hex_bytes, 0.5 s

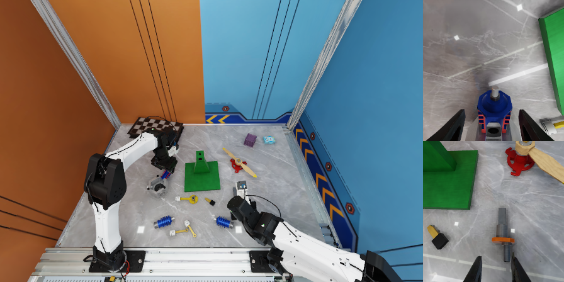R 108 728 264, -11 71 70, 99 5 11, 33. L -234 737 429, -2 100 -6, 92 -1 -40, 63. Camera 796, -1 77 64, 100 1 0

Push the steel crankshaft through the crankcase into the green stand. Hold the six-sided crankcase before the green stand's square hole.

6EF8818D477E7647B2A9678C80E8CA7FA7AD805592
